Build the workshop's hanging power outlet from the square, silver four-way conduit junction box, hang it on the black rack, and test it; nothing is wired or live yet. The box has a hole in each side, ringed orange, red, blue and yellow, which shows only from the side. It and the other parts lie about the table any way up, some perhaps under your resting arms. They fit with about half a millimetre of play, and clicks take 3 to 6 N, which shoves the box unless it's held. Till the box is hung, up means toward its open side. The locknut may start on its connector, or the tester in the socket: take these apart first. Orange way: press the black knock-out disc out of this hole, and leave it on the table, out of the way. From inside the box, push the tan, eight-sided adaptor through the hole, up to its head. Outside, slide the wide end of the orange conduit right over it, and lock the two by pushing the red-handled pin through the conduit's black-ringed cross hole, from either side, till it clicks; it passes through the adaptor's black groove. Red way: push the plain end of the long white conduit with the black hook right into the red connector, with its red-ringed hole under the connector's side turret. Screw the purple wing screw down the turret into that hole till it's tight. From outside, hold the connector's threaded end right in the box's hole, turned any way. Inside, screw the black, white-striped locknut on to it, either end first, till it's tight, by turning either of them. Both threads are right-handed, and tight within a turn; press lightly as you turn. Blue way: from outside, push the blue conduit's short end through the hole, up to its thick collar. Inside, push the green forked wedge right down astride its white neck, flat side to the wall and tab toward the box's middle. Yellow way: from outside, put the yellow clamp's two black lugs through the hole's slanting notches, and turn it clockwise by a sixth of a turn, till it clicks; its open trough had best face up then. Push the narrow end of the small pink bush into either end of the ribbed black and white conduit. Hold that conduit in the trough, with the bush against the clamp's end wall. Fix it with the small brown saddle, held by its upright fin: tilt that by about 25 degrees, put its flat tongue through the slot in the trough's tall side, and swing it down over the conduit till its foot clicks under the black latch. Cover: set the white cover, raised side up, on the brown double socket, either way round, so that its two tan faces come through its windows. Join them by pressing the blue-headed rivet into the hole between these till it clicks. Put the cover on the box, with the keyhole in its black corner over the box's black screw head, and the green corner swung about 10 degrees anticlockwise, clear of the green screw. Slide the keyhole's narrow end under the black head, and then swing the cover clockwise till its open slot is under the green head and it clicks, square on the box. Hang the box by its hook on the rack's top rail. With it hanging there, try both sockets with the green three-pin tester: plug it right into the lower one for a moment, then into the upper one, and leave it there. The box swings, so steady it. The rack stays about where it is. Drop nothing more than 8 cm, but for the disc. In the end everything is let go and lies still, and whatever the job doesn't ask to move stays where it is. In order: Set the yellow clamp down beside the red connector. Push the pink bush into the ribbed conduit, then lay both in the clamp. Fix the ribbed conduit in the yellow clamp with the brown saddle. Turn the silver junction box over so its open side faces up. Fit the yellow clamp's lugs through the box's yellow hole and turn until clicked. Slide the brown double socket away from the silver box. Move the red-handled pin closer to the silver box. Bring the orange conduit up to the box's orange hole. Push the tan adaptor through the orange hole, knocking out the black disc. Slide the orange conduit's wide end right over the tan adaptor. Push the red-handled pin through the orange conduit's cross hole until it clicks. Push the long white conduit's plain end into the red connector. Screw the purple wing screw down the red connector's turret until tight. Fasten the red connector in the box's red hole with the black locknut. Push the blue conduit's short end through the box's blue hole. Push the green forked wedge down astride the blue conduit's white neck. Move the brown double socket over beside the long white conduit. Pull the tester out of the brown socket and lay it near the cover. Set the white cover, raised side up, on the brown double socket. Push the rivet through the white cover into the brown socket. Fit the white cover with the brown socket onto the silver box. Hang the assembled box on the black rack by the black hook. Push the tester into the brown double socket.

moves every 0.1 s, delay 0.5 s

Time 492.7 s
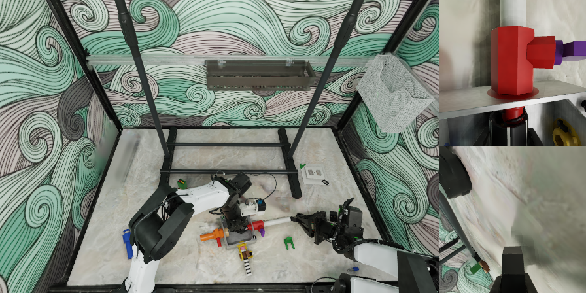C551 R578706327447562558514573433014 L524708317535591479519471406029

R500499502
R500498502
R500498502
R500499502
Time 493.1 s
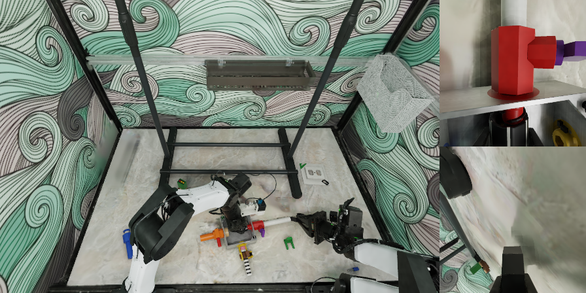C551 R578706327447562558514573434014 L524708317535591479520470407029

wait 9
R499499501 L504498499
R497499501 L508498499500502500490
R497499501 L509498498
R498500501500500500490 L511497499
R498501500 L514497499
R498501500 L517497499
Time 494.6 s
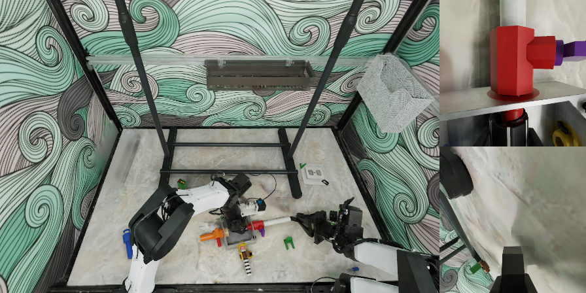C551 R578706327447562558514574434014 L524708317536591479520470407029

R498501500 L515498500499502498490
L511500500498501498490
L506500499497500499490
L503501499496500500490
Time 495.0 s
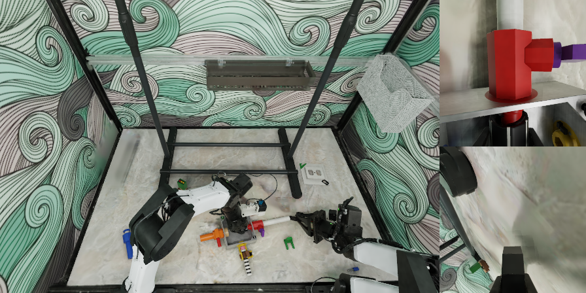C551 R578705328447562558516575435014 L525708317534592480520472406029

L504501499496500500490
L504501499496500500490
L504501499496500499490
L504501499496500499490
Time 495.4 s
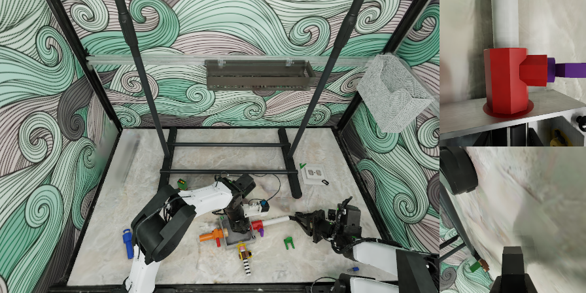C551 R577705328447562558516575435014 L526707317534592481519473405029

L504501499496500499490
L504500499497500499490
L504500498497500498490
L504500498
L504500499
L504500499
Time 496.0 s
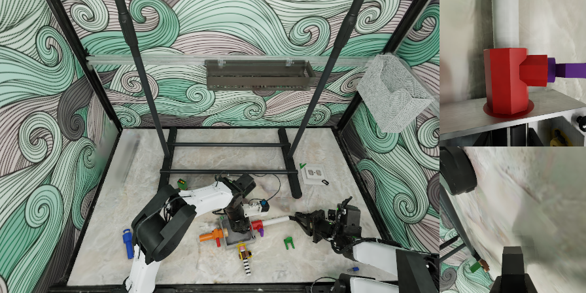C551 R577705328447562558516574435014 L526707317533592481519473406029

L504500499
L503500499
L503500499
R496497496499498500490 L508497502501501497490
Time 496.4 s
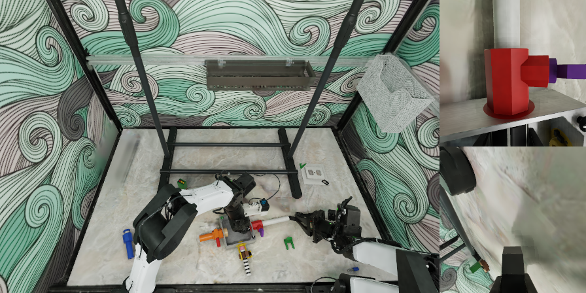C551 R577705328447562558515574435014 L526707317533592479520471406029

R492494493499497500490 L512494505503501495490
R492494493500497500490 L512494506503501494490
R492495494495497500490 L513494505505501495490
R492498494490497501490 L514494504507501495490
R492498495486497500490 L514493505508501495490
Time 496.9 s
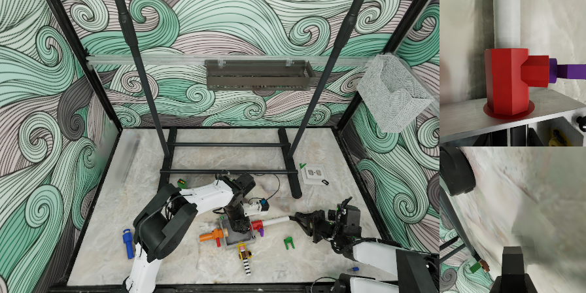C551 R577705328447562558515574434014 L526707317533592478520470407029

R492499494485497500490 L514493505510501496490
R492499493484497501490 L514493505512501496490
R492500493483498501490 L514493505513502496490
R492500492483498501490 L514493505514501496490
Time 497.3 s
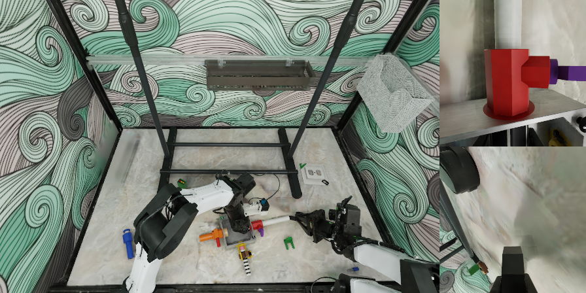C551 R577704328449565557517572433014 L527707317533592478520470407029

R491500492482498502490 L513492505514501496490
R491500491482499502490 L513492505514501496490
R491501490481499502490 L513492505514501496490
R492500489481499502490 L513492505514501496490
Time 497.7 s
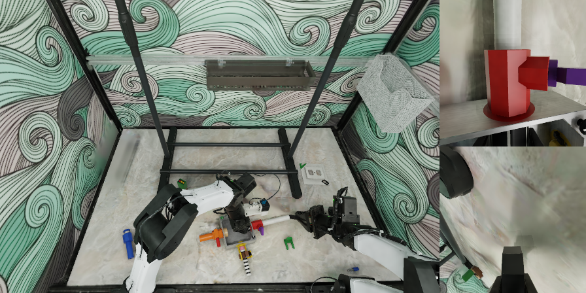C551 R577704328452574548520562424014 L527708317533592480520472406029

R492501489481500502490 L513492505514501496490
R491500488481500502490 L513492505514501496490
R491500488481500502490 L512492505514501496490
R491500489481500502490 L512492504513501496490
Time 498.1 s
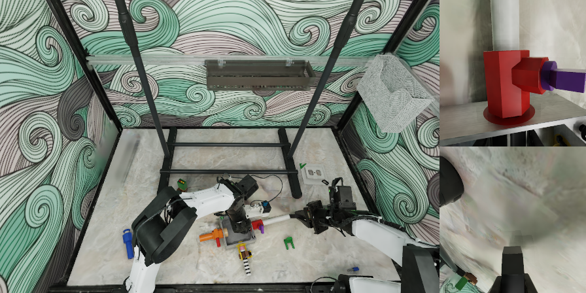C551 R577703329455582536523550416014 L527708318531594486520478404029

R491500488480500502490 L512492504513501496490
R491500488480501502490 L512491504513501496490
R491499488480501502490 L512491504514502496490
R492499487480501502490 L513491504514502496490
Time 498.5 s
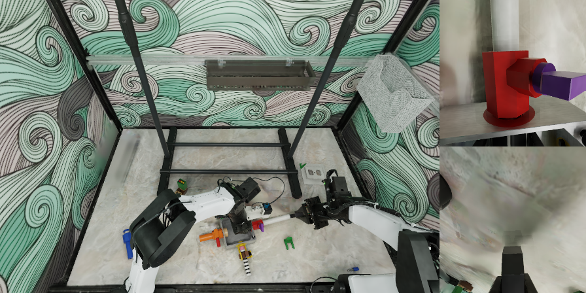C551 R577703329458588524524536410014 L528708318530595492521485403029

R492499488480501501490 L513491505514502496490
R492498488480501501490 L513491504513501496490
R492498487480502501490 L513491504513501496490
R492498487480502501490 L513491504513501496490
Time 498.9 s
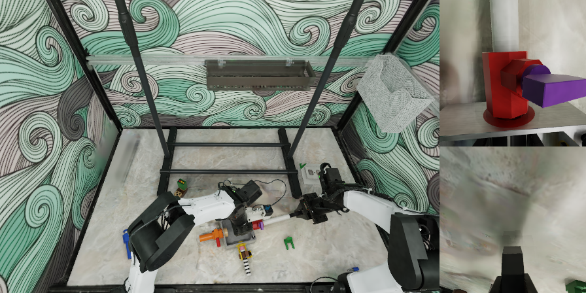C551 R577703330461592510525521405014 L528708318529596498522491403029

R492498487479503501490 L514491504513502495490
R492498487479502501490 L514491504513502495490
R492497487479503501490 L514491504513502495490
R492497487479503501490 L514491504514502495490
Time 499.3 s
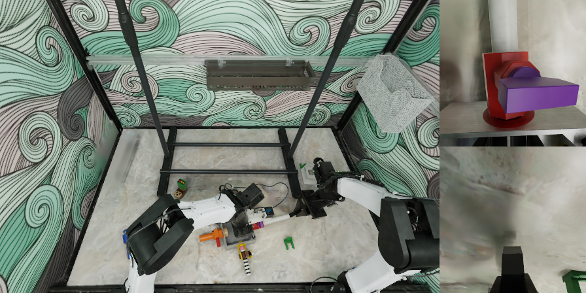C551 R577704330464593496526505404014 L528708318527596504522498402029

R492496488479503500490 L514491504514502495490
R493496488479503500490 L514491504514502495490
R493496488479504500490 L515490504513502495490
R493496488479504500490 L515490504513502495490
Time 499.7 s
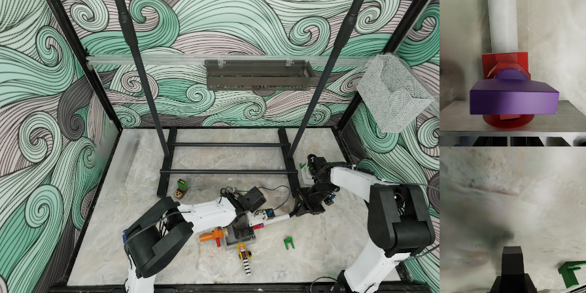C551 R577704331468593481526490404014 L528708318525596510522504402029

R493495488479504499490 L514490504513502495490
R493495488483504500490 L514490504511502494490
R493495487487505501490 L514491503509502494490
R492495487491505502490 L514490503508502493490
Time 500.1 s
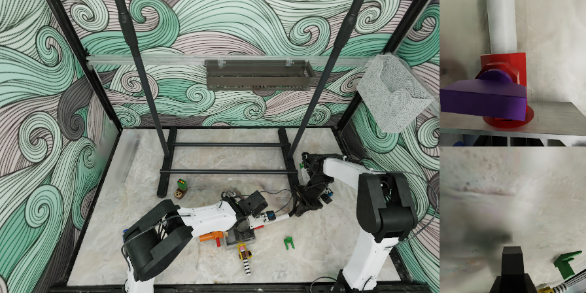C551 R577704331471590468525475407014 L528708318523596516522511403029

R492495488492504502490 L514490503507502493490
R492496489492504503490 L514490503507502493490
R492496489493503503490 L514490503507503493490
R492496490493503503490 L514490503507503493490
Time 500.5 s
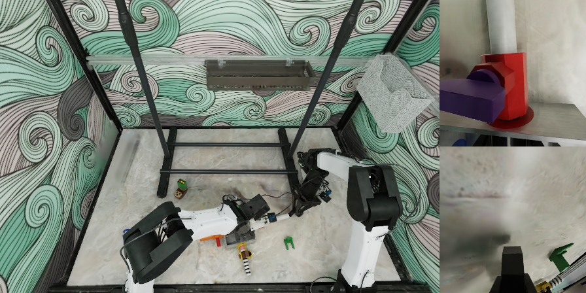C551 R577704331473586457524462411014 L528708318522595521522516404029

R492497491495502504490 L514490503507502493490
R492497492495502504490 L514490503507502493490
R492497492495501504490 L514490503507503493490
R492497493495501504490 L514490503507503493490
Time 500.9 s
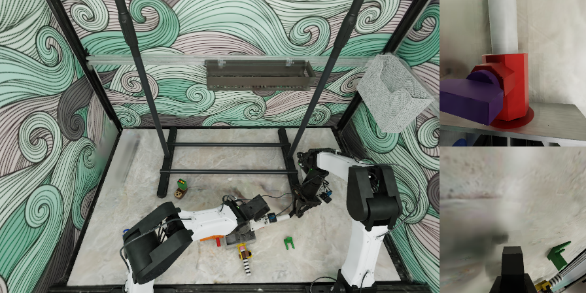C551 R577704331474585455522460411014 L528708318522595522522517404029

R493498494496501503490 L511492503505502495490
R494498495497501503490 L508493504504501496490
R494498495498501503490 L508493503504501496490
R495499496498500502490 L506494502503501497490
R496499497499500502490 L503496501502501498490
R497500498500500501490 L501497500501500499490
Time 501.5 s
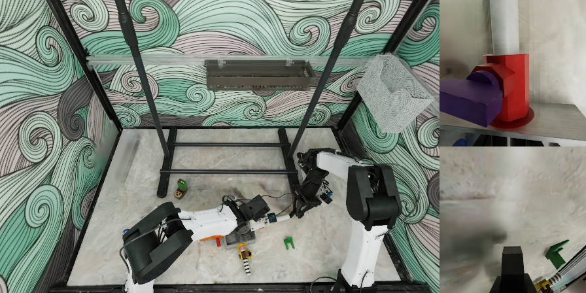C551 R577704330474585454521459411014 L528708318522595522522517404029

R497500499500499500490 L498498499500500500490
R497500499 L498498499
R497500499 L498498499
R497500499 L499498499
R497500499 L499498499
R497500499 L499498499
R497500499 L498498499
R497500499 L498498499
R497500499 L498498499
R497500499 L499498499
R497500499 L498498499
R497500499 L498498499500500500514
R497500499 L499498499500500500511
R497500499 L499498499500500500509
L495499501
R503500499 L496499501
R503500499 L496499501
R503500499 L496499501
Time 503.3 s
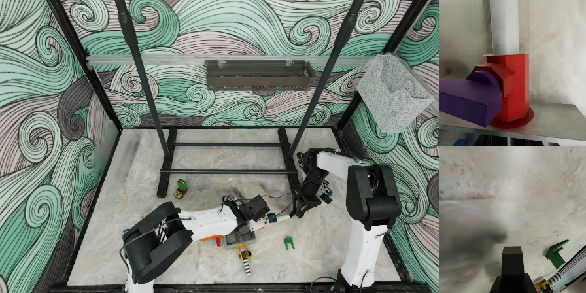C551 R577704330474585454521458411014 L528708318523595521521517404035

R503500499 L496499501
R503500499 L496499501
R502500499 L496499501
R502500499 L496500501496500501505
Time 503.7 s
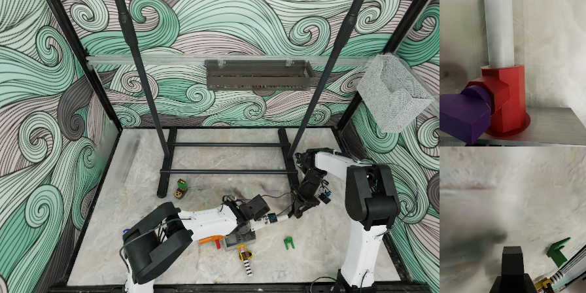C551 R576704330474585454521459412014 L529708318524595521521516404039

R502500499 L496500500491500500505
R504500498505501501490 L496500500487500498500
R505500497510502502490 L497502498483501498500
R504499497515501502490 L496504497482501498500
R504497502520499501490 L497506495481502498500
R503496506522498501490 L497506492480503498500
R503497506522498501490 L497506492480503498500
R504498506521498502490 L497505492480503498500
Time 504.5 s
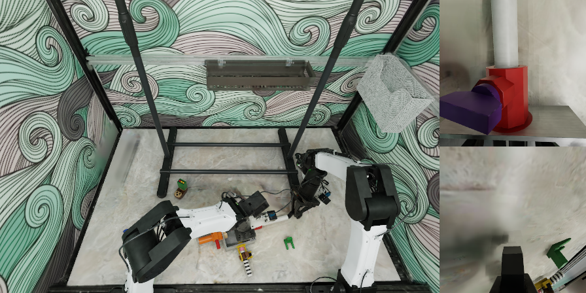C551 R575705329472585454521459411014 L528706318525595515523510403044

R504498506522498502490 L497505492480503497500
R504498506522498502490 L497504492484503498500
R503498506522497502490 L497503492489502499500
R504498508523497502490 L498503492493502499500
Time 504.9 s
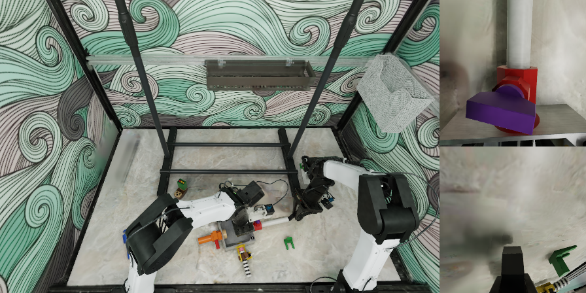C551 R576704327468589468520474406014 L528706319529596501523494403044

R503498508523497502490 L498503494495502500500
R503497508523497502490 L498503495495502500500
R503497509523497501490 L498503496496502500500
R503497510524497501490 L498503497496501500500
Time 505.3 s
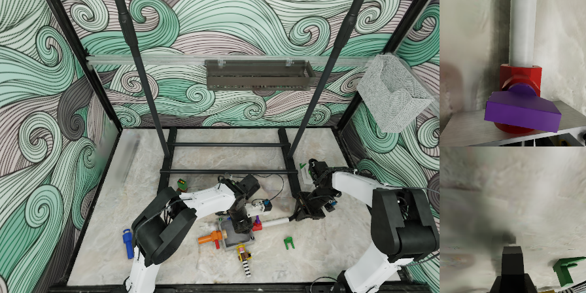C551 R576704326464592485519491402014 L528707319531594487522480405044

R503496511524497501490 L498503499
R503496510524497501490
R503496511524497501490
R503496512525497501490
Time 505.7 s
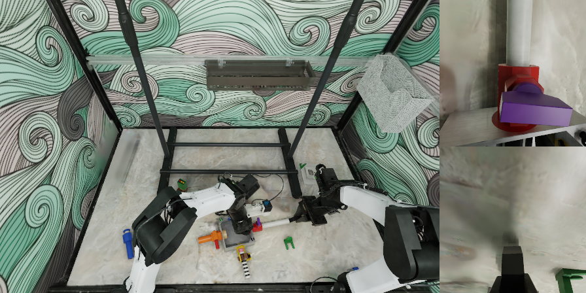C551 R576705325461592501520509402014 L528707318532593484521477405044

R503495512525497501490
R502495513525497500490
R502494513525497500490
R503494513526498500490
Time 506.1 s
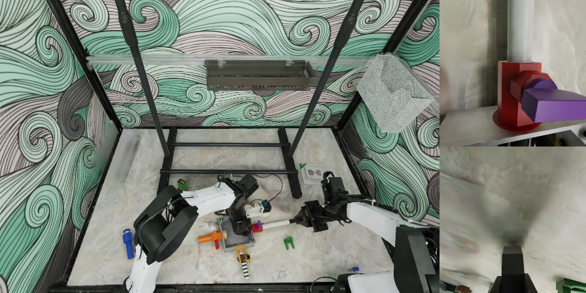C551 R577705324457589515519525405014 L528707317532593481520474406044

R504493514527498500490
R503493513526498500490
R503493513526498499490
R503493512526498499490
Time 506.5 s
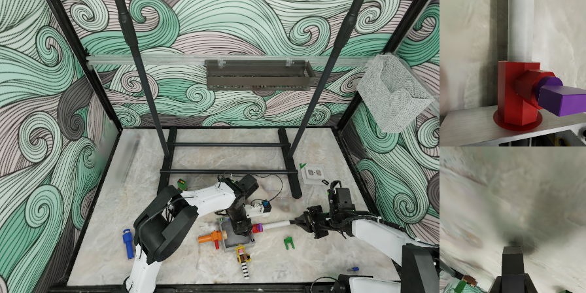C551 R577706324453583531517543411014 L528707317532593481520474406044

R503493512526499499490
R504492512520500498490
R504492512515500497490
R504492512511500496490
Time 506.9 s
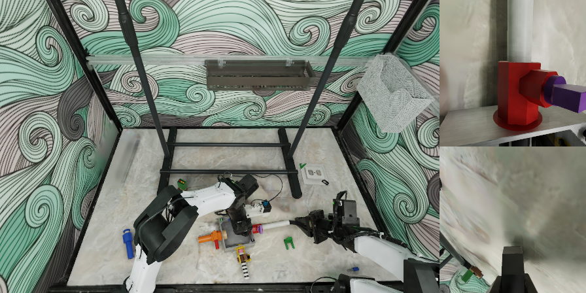C551 R577706324450573546515560421014 L528707317532593481520474406044

R504492511510500496490
R505492510509500496490
R505492510509500496490
R504493510508501497490
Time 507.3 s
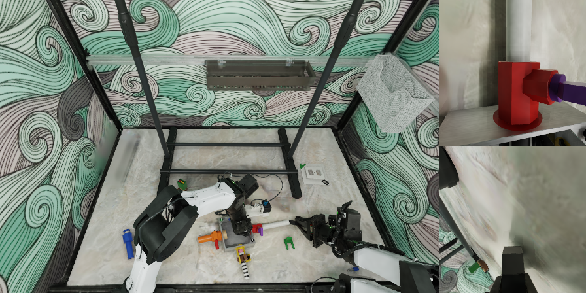C551 R577706324447564557513572431014 L528707317532593481520474406044

R504494508506501497490
R504495508505501497490
R504495507504502498490
R503496506503502499490
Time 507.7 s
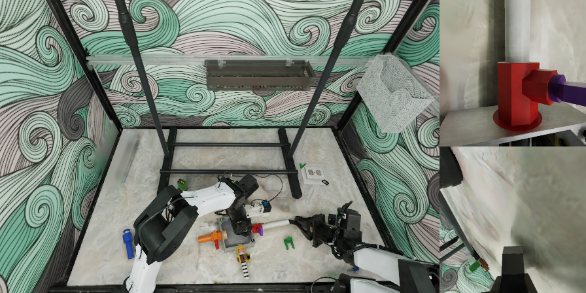C551 R576706325447562558514573434014 L528707317532593481520474406044

R503497505
R503498503
R502499502
hold
